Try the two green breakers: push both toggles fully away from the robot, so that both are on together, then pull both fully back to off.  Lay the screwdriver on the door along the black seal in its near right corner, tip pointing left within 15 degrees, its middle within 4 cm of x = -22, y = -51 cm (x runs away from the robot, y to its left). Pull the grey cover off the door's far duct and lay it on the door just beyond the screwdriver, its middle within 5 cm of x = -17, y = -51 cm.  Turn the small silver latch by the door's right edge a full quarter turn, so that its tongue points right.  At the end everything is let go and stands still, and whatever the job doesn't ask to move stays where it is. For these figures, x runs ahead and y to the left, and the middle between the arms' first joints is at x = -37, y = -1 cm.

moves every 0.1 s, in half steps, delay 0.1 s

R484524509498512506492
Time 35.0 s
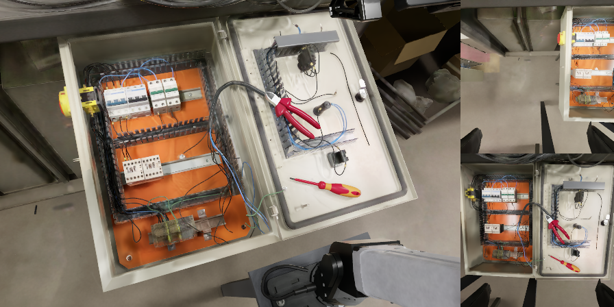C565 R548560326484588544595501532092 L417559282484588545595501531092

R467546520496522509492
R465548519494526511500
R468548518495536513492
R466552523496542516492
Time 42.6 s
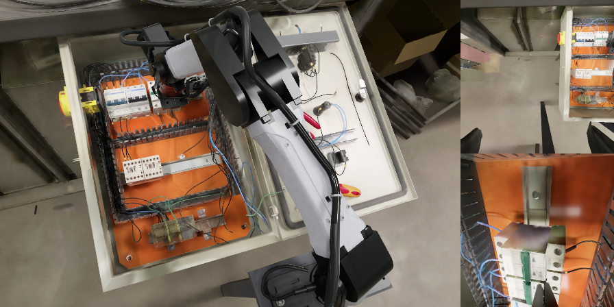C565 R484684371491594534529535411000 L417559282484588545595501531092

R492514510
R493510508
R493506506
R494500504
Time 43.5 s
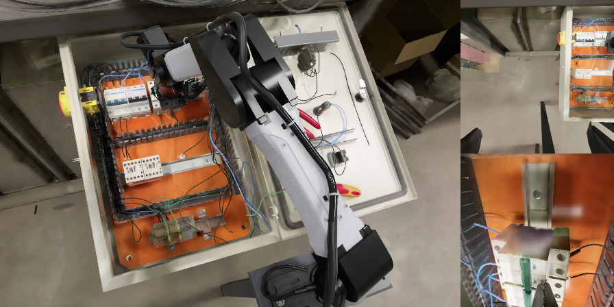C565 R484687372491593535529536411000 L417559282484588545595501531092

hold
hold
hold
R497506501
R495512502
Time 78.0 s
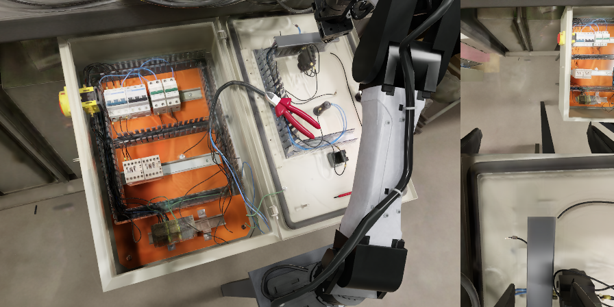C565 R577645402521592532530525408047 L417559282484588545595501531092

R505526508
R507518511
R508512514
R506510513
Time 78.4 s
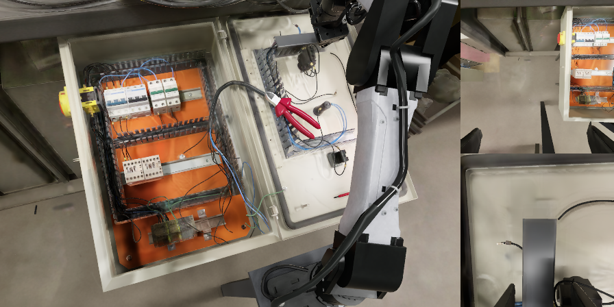C565 R578650403521593531530524408047 L417559282484588545595501531092

R507512511
R508512514
R506508513
R507506511
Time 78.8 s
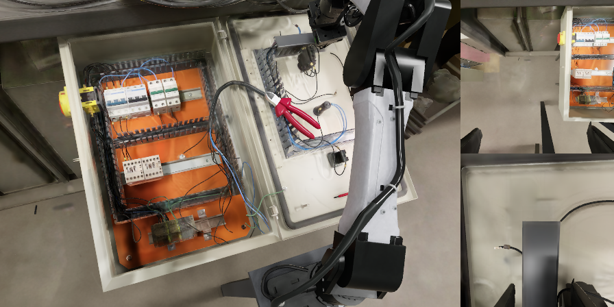C565 R578652404521593531530524408047 L417559282484588545595501531092

R507504509
R507502509504498501467
R506502507504498501467
R507500505502498501484
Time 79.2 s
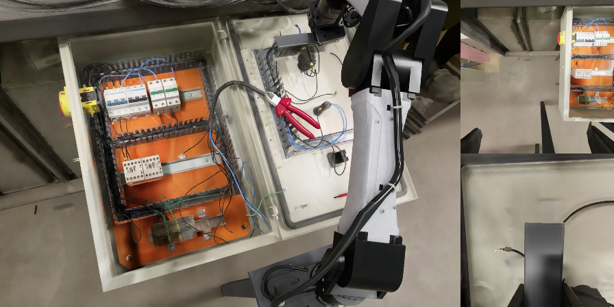C565 R578653405520593531530524408030 L417559282484588545595501531092

R507502505502498501485
R507502505502498501485
R507502505502498501485
R507500505
R507502505
R507502505
R507502505
R507502505
R507502505
R507502505
R507502505
R507480494504500495490
R508456484506500489490
R511436476506502483490
R518416470505506476490
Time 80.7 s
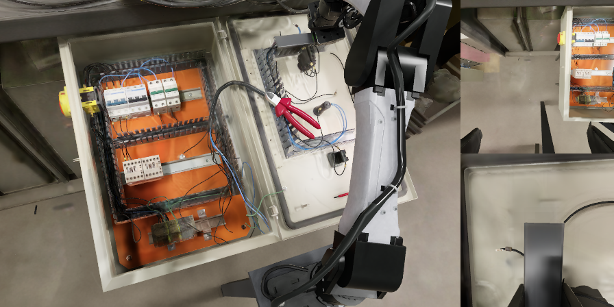C565 R578653405521592534530527408030 L417559282484588545595501531092

R523398468505506470490
R527380463504506467490
R527380463499504474490
R521408489505502487490
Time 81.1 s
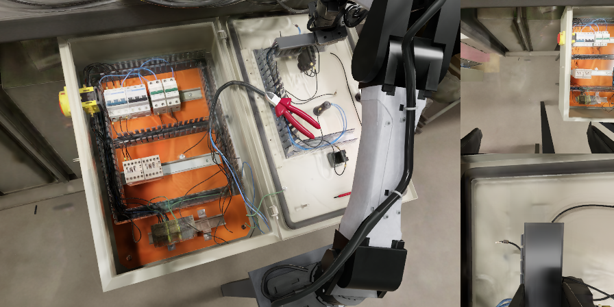C565 R578645401530589534530525408029 L417559282484588545595501531092

R512442490499496504490
R507456492493492519490
R507448505496490528490
R506446519502490535490
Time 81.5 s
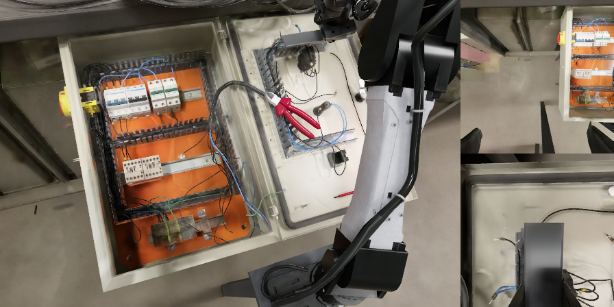C565 R580639397529591529530521407029 L417559282484588545595501531092

R502466511503492520490
R494492504503494508490
R490502498
R493500495
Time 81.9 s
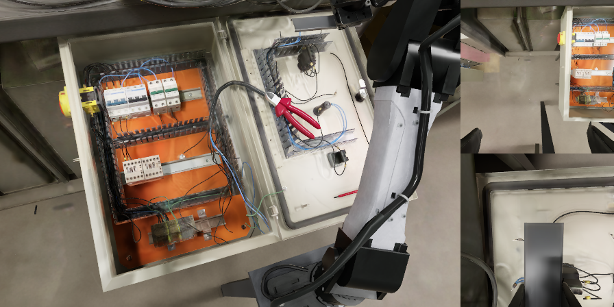C565 R582633400521592532529525408029 L417559282484588545595501531092

R494492493
R496488494
R500500500500500500490
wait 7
R512506473
R522510446
R528506421
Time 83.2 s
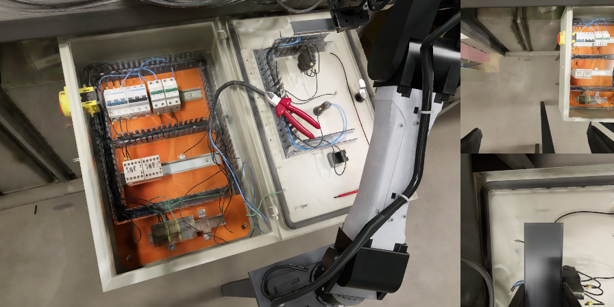C565 R582637398521593532529525408029 L417559282484588545595501531092

R542476424
R545462431509496499490
R541466430506494500490
R536484426502490501490
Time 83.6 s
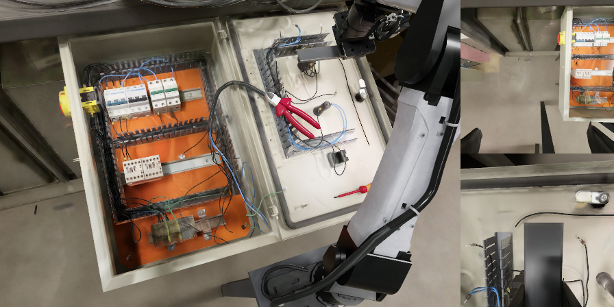C565 R588642384522593529528523407029 L417559282484588545595501531092

R536494426502488501490
R536498426502488501490
R525486450502490501490
R523484451504490501490
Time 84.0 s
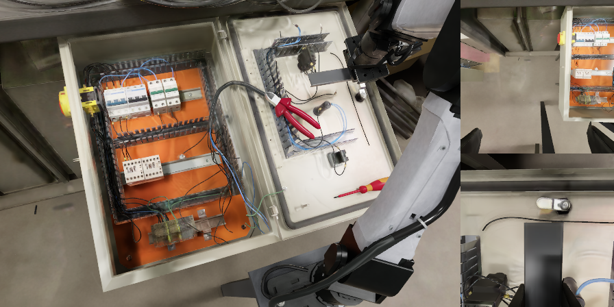C565 R594646372521594528531520407029 L417559282484588545595501531092

R526486448506488500490
R534494432504488501490
R527488450502490501490
R523490449502490501490
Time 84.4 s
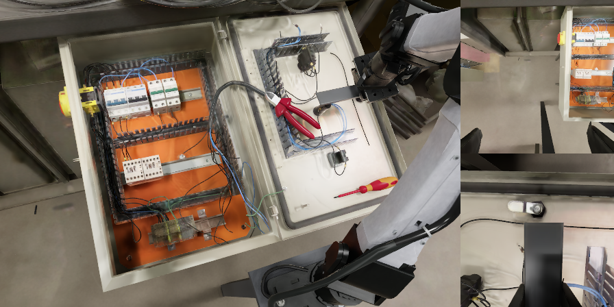C565 R599649362521594527534520408029 L417559282484588545595501531092

R524492447504488500490
R532498433504488500490
R525492450504490501490
R523494451502488501490
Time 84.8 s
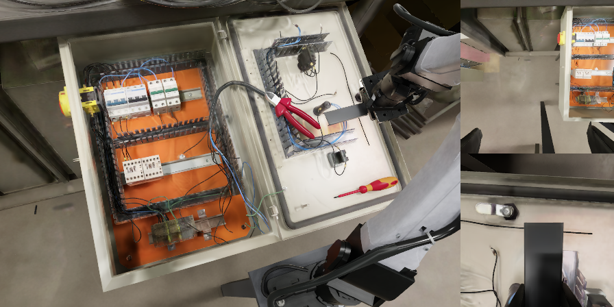C565 R604652352520594527536518409029 L417559282484588545595501531092

R523494449504486500490
R531498435504486500490
R523494451504490501490
R520496452504488500490
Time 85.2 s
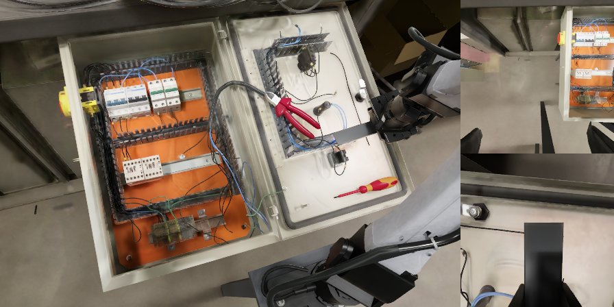C565 R609655342519595526539517409029 L417559282484588545595501531092

R523500451506486500490
R526506437503486499490
R524522441503488499490
R518534451504488500490
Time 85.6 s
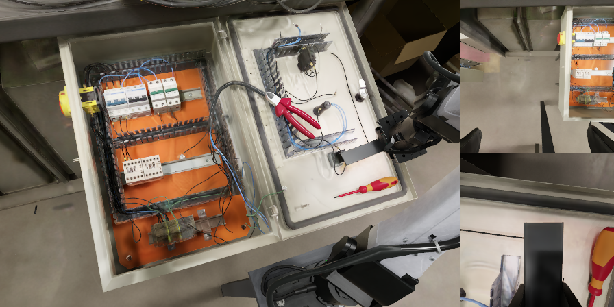C565 R614659333520595526541516410029 L417559282484588545595501531092

R508536462501488503490
R491554467497490507490
R483558477499492508490
R483554483500494506490
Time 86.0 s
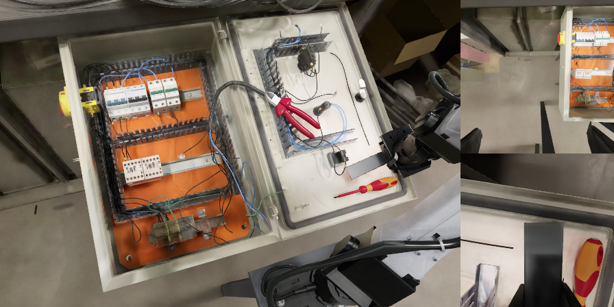C565 R618664329521594528545516412029 L417559282484588545595501531092

R483546483500496506490
R483536487500496506490
R485528490500498506490
R486524492500498506490
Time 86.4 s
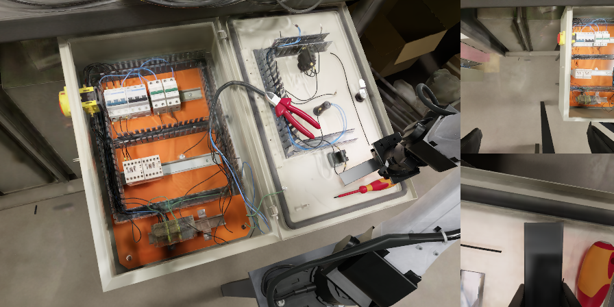C565 R617672328520594528546516412029 L417559282484588545595501531092

R489520496
R490520498
R490518503
R492516503
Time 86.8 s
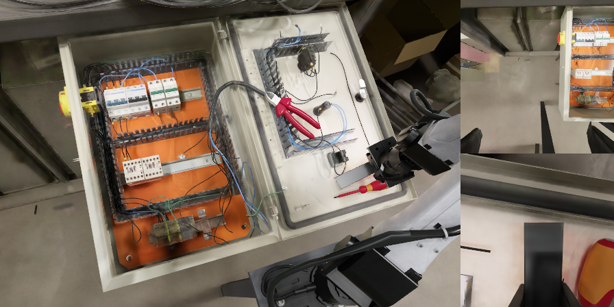C565 R616675327519594527545515412029 L417559282484588545595501531092

R493508506
R497502507
R498498510
R499498508
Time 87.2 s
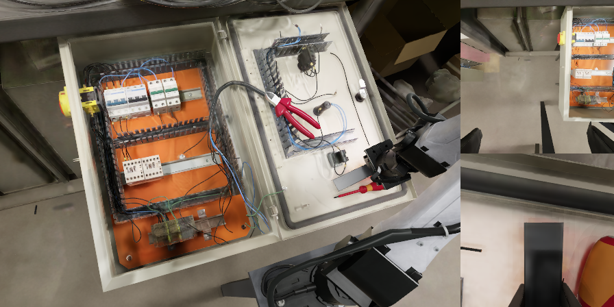C565 R616677326519595526545515412029 L417559282484588545595501531092

R499498508
R499498508
R497498507
R498498506
hold
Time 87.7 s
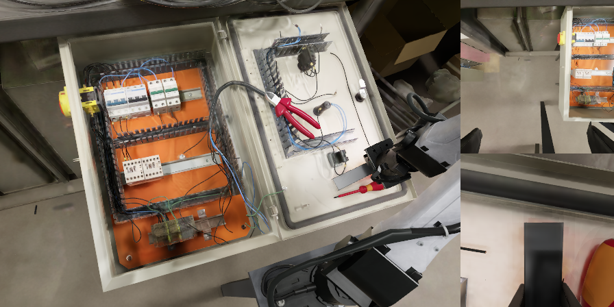C565 R616677327518594527546517413029 L417559282484588545595501531092

hold
hold
hold
R499504502
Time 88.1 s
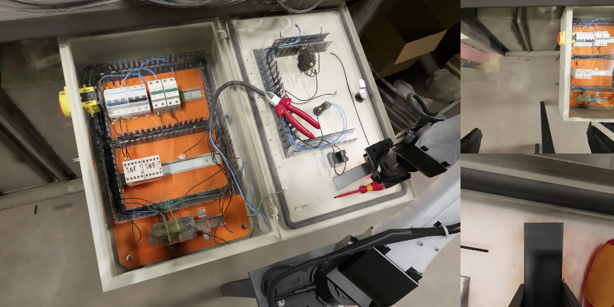C565 R615677328518594528546517413029 L417559282484588545595501531092

R499510504
R497512501
R496514499
R497514501
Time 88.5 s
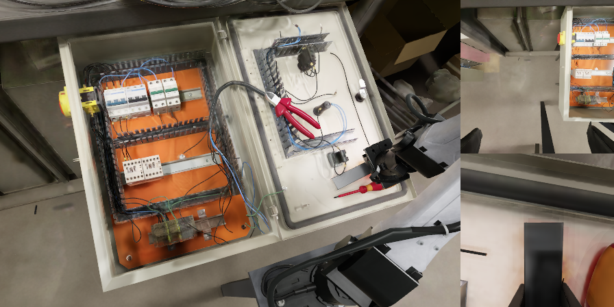C565 R616678328518594528546518413029 L417559282484588545595501531092

R497516501
R494520498
R489518494
R500500500500500500490
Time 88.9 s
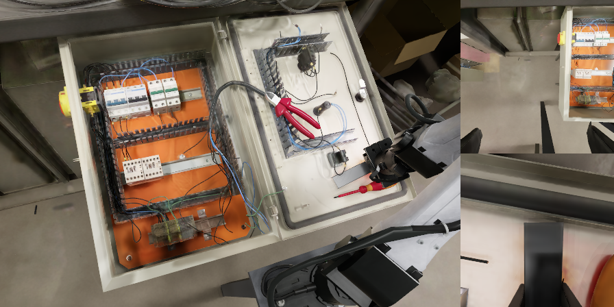C565 R617679329519594530546518413029 L417559282484588545595501531092

hold
R498500499
R499498497
R499496497
R497494497
R497492497
R498490495
R498488495
R496488494
R496486494
R497484492
R497484492
R494482493500500500514
R494482493500500500508
R496480494500500500514
R497480492500500500507
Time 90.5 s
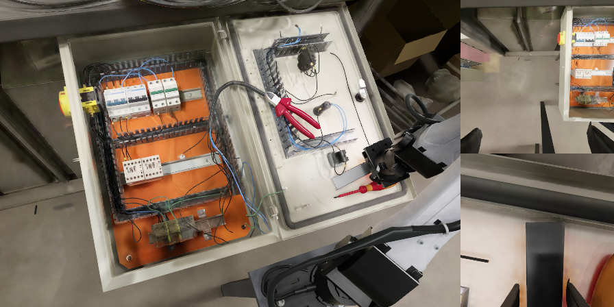C565 R617679329519594530546518413040 L417559282484588545595501531092

R498474495500500500505
R497468497
R499456497
R499446497
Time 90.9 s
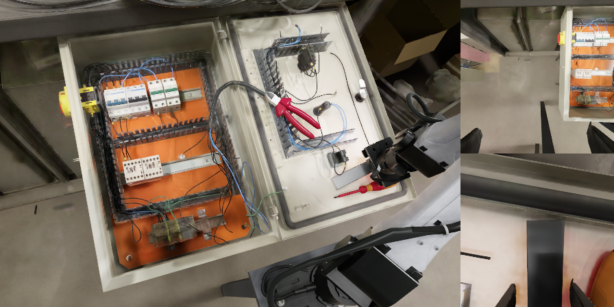C565 R616677329518594529546518413045 L417559282484588545595501531092

R500426496
R501412496
R499396519501498496500
R495390541503496497500
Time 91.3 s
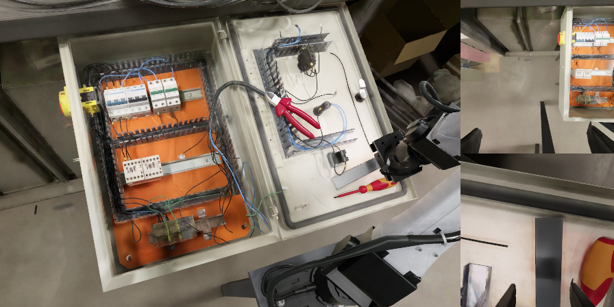C565 R616668329517594528546518413045 L417559282484588545595501531092

R499414553502482494500
R505436560504468491500
R504462551499458491500
R499474547496452494500
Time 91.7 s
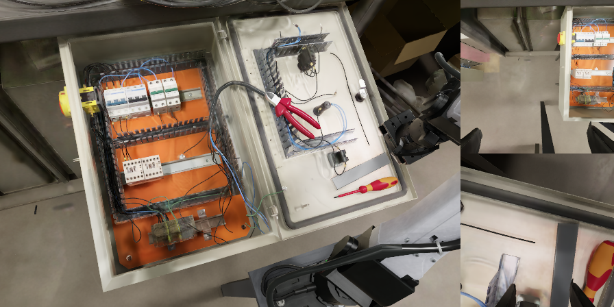C565 R616657335515595529554517418045 L417559282484588545595501531092

R495482552496448494500
R491494552493446495500
R485502546491444496500
R486502548491444496500
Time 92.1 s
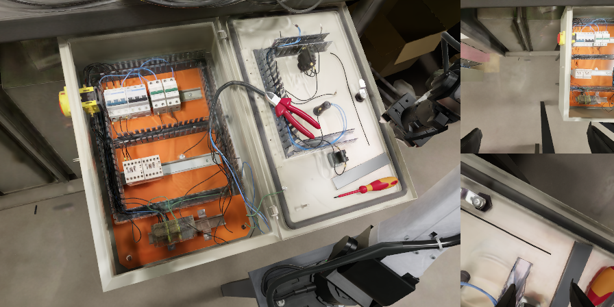C565 R616654344510595530573513433045 L417559282484588545595501531092

R488500549493444497500
R489500551493444497500
R488500549493444497500
R488500549493444495500
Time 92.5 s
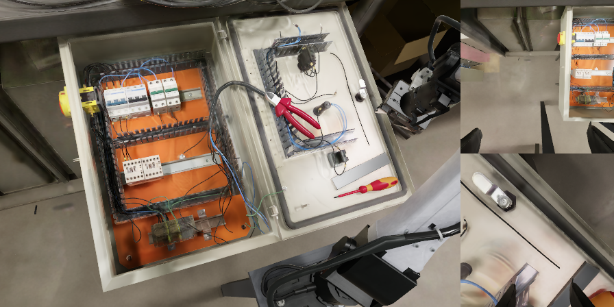C565 R616654353503596527588510454045 L417559282484588545595501531092

R488500549493444495500
R488500549493444497500
R488502549493444497496
R488502549494444498500
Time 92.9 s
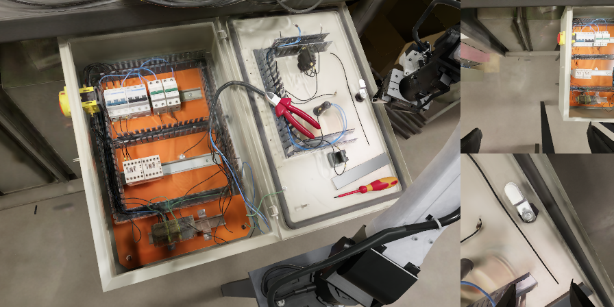C565 R615654361497597523597507479045 L417559282484588545595501531092

R489502547494448498500
R489502541494454498500
R490502533497460497500
R491502518498472499500
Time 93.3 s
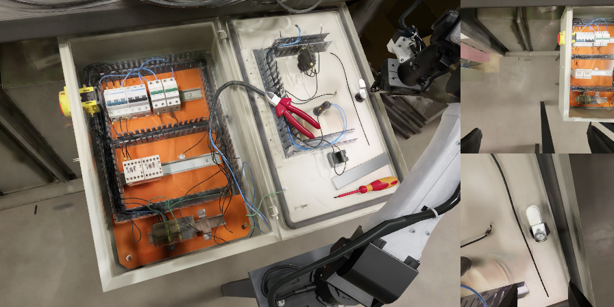C565 R615653369494598519600506503042 L417559282484588545595501531092

R491502512496476500500
R489504511496478500500
R490506515496478500500
R486506514496478500500
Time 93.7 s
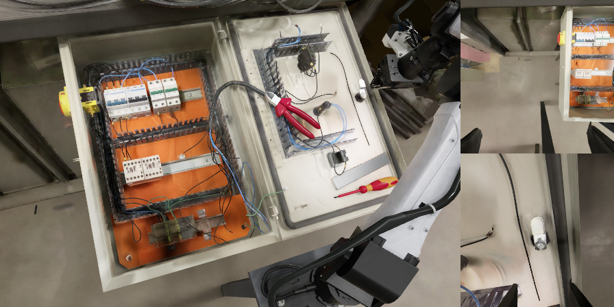C565 R615653372493598517599505514042 L417559282484588545595501531092

R488506515496480500500
R489504511496482500500
R492504505496488500500
R492506499497492501500
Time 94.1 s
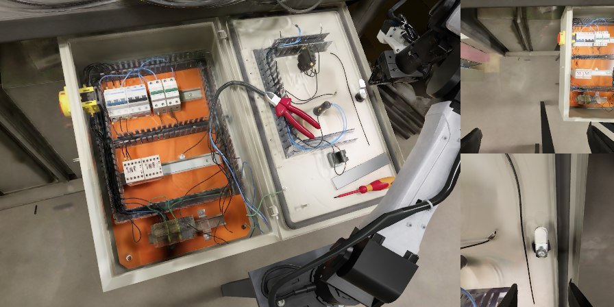C565 R614653375492598516597505523042 L417559282484588545595501531092

R493506495497494503500
R490506492495496502500
R492506493
R493506495
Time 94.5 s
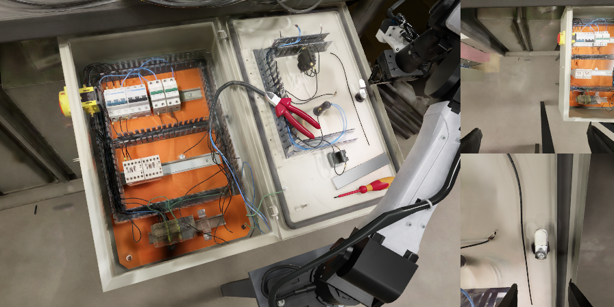C565 R614653376491598515597504525042 L417559282484588545595501531092

R494504498
R496502499
hold
hold
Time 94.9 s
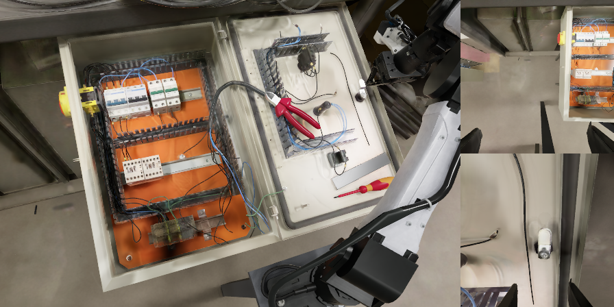C565 R613654375491599514597505526042 L417559282484588545595501531092

hold
R498518512
R496536522
R493548525
R490546520
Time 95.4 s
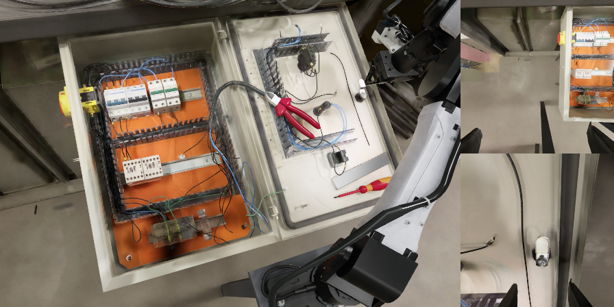C565 R613657378491599514596505527042 L417559282484588545595501531092

R496526511
R499516508
R502512505
R500516504
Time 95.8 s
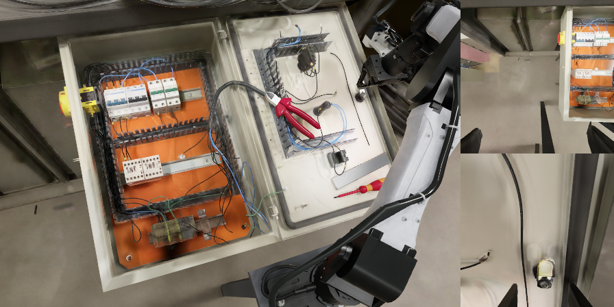C565 R612662379490599514596506528042 L417559282484588545595501531092

R500522504
R500520504
R502518507
R503516510
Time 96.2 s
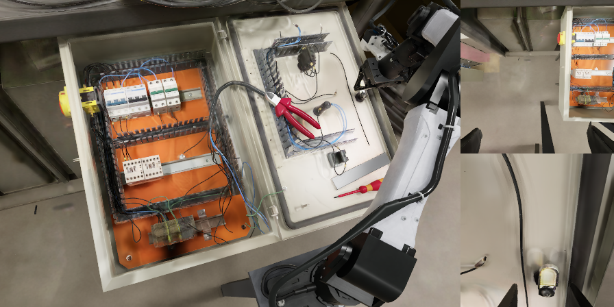C565 R611665379490599512596507528042 L417559282484588545595501531092

R503512510
R502508507503504499464
R503502508503504499464
R500500504502504501485
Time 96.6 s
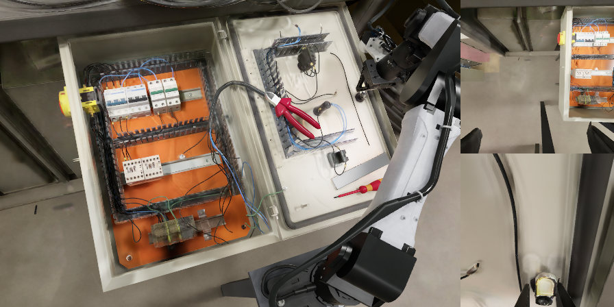C565 R612667380491599513596505527019 L417559282484588545595501531092

R496500505503504503489
R496500505503504503489
R497500503501504503489
R497500503
R496500505
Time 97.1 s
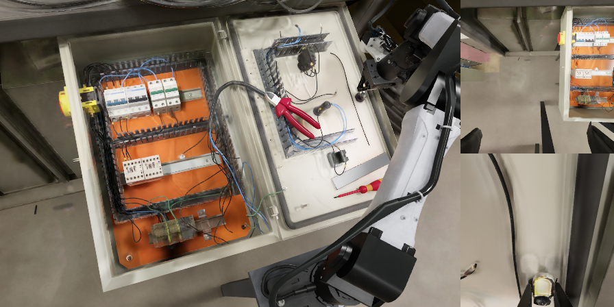C565 R612667380491599513596505527018 L417559282484588545595501531092

R495500502
R497500503
R495500502
R495500502
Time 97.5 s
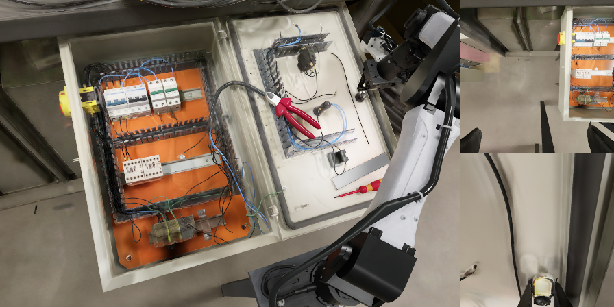C565 R612667380491599513597505525018 L417559282484588545595501531092

R495500502
R495500502
R495500502
R495500502
R495500502
R499500504500514504490
R501500503500530506490
R503500503499542508490
R505500504496550509490
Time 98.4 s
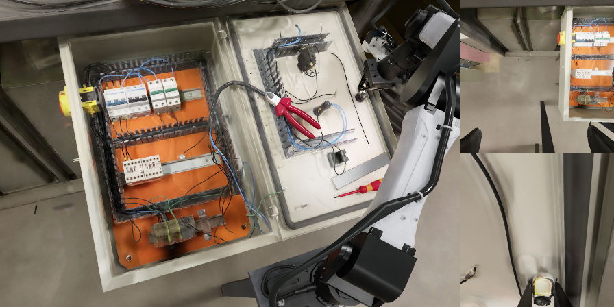C565 R613667380491599513598506517018 L417559282484588545595501531092

R506502502496552511490
R507500503496554511490
R507502503496554509490
R507502503496556509490
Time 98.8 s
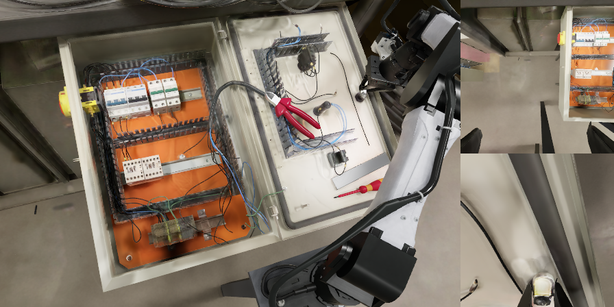C565 R614667380491599513599510492018 L417559282484588545595501531092

R506502500496556509490
R508502501496556509490
R506502500496556509490
R506502500496556509490
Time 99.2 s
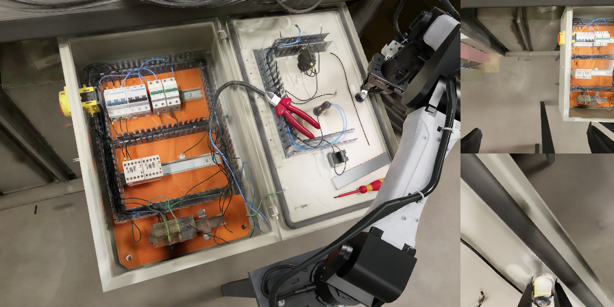C565 R615668379491599514593514465018 L417559282484588545595501531092

R507502498496556511490
R507502498496556509490
R507502498496556509490
R508502497496556509490
